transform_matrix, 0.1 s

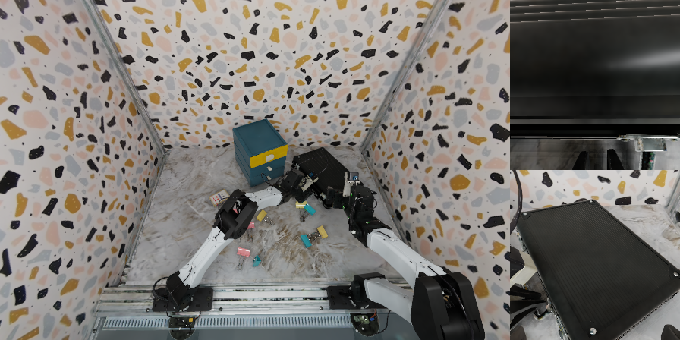R 352 -295 174, 90 -7 -42, -8 -100 1, 89. L 447 -201 26, 42 -69 -60, -87 -50 -3, 11. Camera -123 51 877, 64 0 -77, -1 -100 -1
right matrix: 0.423 -0.076 0.903 0.352 -0.020 -0.997 -0.074 -0.295 0.906 0.013 -0.424 0.174; gripper: 0.089
left matrix: 0.279 -0.866 0.415 0.447 -0.531 -0.499 -0.685 -0.201 0.801 -0.029 -0.599 0.026; gripper: 0.011

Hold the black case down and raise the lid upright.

right matrix: 0.312 -0.254 0.915 0.346 -0.115 -0.967 -0.229 -0.306 0.943 -0.034 -0.331 0.135
left matrix: 0.328 -0.867 0.376 0.439 -0.581 -0.499 -0.643 -0.189 0.745 -0.008 -0.667 -0.001; gripper: 0.010
